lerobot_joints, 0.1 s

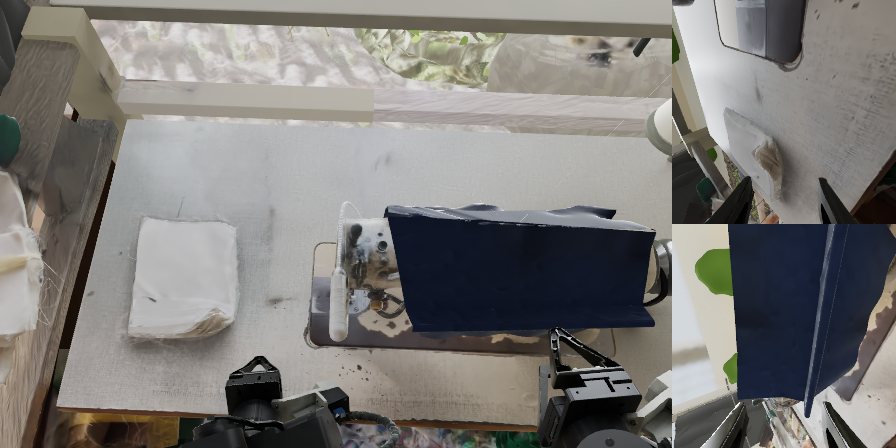R joints 53 24 51 -66 39 116, 163 -188 269, 86 10 -50, -49 -7 -87, 54. L joints -67 50 25 -53 -40 20, 154 143 83, 66 10 -75, -74 -9 -66, 48. Camera 48 35 822, 42 2 -91, 4 -100 0
{"right_j1.pos": 52.7, "right_j2.pos": 24.5, "right_j3.pos": 50.8, "right_j4.pos": -65.7, "right_j5.pos": 38.5, "right_j6.pos": 116.3, "right_grip.pos": 58, "left_j1.pos": -67.0, "left_j2.pos": 49.6, "left_j3.pos": 25.0, "left_j4.pos": -53.0, "left_j5.pos": -40.0, "left_j6.pos": 20.2, "left_grip.pos": 51}

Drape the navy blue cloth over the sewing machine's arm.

{"right_j1.pos": 51.2, "right_j2.pos": 23.2, "right_j3.pos": 51.4, "right_j4.pos": -69.0, "right_j5.pos": 37.1, "right_j6.pos": 116.6, "right_grip.pos": 59, "left_j1.pos": -67.0, "left_j2.pos": 49.6, "left_j3.pos": 25.0, "left_j4.pos": -53.0, "left_j5.pos": -40.0, "left_j6.pos": 20.2, "left_grip.pos": 51}
